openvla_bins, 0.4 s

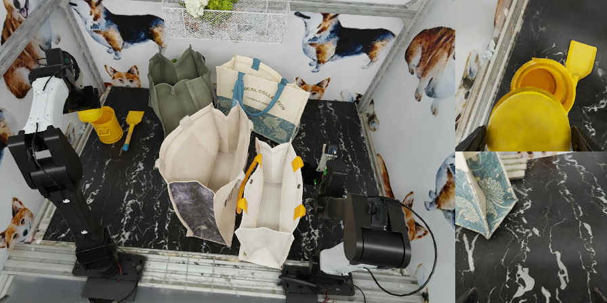R 305 45 967, 5 -46 89, 98 17 4, 94. L -470 -151 928, -14 13 98, 97 -20 16, 70. Camera 884, 2 -57 -82

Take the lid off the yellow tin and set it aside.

128 128 128 128 128 128 255 122 161 117 129 123 122 176
